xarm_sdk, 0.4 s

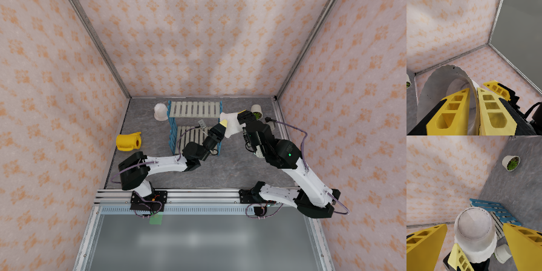R 233 -184 394, 89 11 -44, -36 -41 -84, 93. L 246 -95 387, 69 -58 43, -50 5 86, 11. Camera -160 -4 985, 50 0 -87, 0 -100 -1
right.set_servo_cartesian([233.2, -184.1, 393.6, -117.9, -19.0, -72.9])
right.set_gripper_position(849)
left.set_servo_cartesian([245.6, -94.9, 387.4, 63.2, -15.0, 57.3])
left.set_gripper_position(99)

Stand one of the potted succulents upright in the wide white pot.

right.set_servo_cartesian([287.6, -192.0, 351.6, -135.3, -23.0, -65.4])
right.set_gripper_position(850)
left.set_servo_cartesian([237.3, -52.7, 362.2, 71.2, -27.2, 56.9])
left.set_gripper_position(4)
